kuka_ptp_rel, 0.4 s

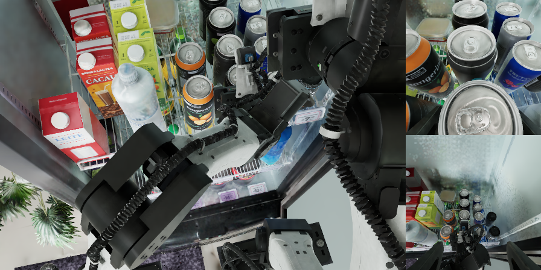R joints -14 58 96 -70 -6 -7, 239 -199 847, 84 -9 -54, -8 -100 5, 74. L joints -58 115 67 -3 -44 -39, 341 -175 509, 83 -4 -55, -5 -100 -2, 78. Camera -17 -15 1210, 35 -8 -93, -23 -97 0

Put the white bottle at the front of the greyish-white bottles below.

R: GRIP(74.7)
L: PTP_REL {A1 -3.69, A2 -4.82, A3 -2.07, A4 -6.79, A5 -3.20, A6 -4.87}
L: GRIP(77.9)
